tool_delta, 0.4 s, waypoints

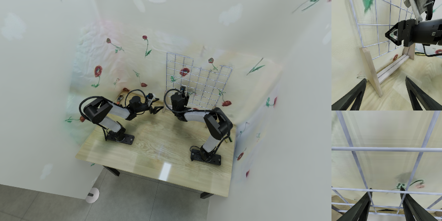R 128 767 706, 33 13 93, 94 1 -34, 55. L -43 828 659, 92 12 38, 39 -3 -92, 78. Camera 989, 0 81 58, 100 0 0

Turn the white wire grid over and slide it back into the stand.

R484500502500500499460 L500500500500500500501
